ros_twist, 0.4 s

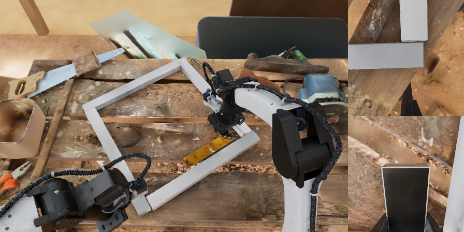R 408 -166 20, 8 4 -100, 54 -84 1, 38. L 107 134 89, 16 -28 -95, -84 -54 1, 0. Camera -35 -11 784, 54 1 -84, 2 -100 0

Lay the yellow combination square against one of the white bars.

right_twist: {linear: {x: -0.001, y: 0.001, z: -0.002}, angular: {x: 0.01, y: 0.01, z: 0.00}}
right_gripper: {position: 0.000}
left_twist: {linear: {x: -0.001, y: -0.002, z: 0.000}, angular: {x: 0.01, y: 0.00, z: 0.01}}
left_gripper: {position: 0.000}
